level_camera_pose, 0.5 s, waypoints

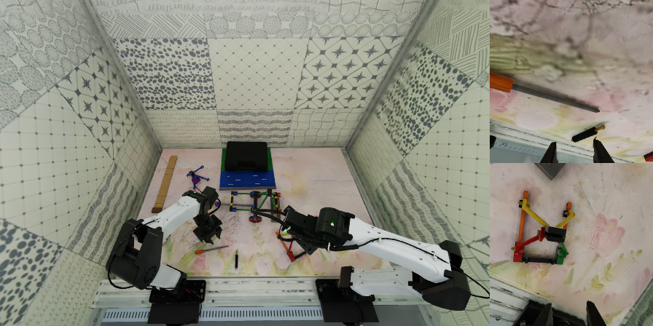R 217 683 243, 12 93 36, 73 -33 59, 27. L -130 810 270, 25 94 -24, 73 -1 69, 29. Camera 877, -1 77 64, 100 1 0
R554671311512593536573467559027 L468703317525594476573499569029

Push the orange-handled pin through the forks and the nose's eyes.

R556682308517597517598484489029 L451701310546589495509501600036
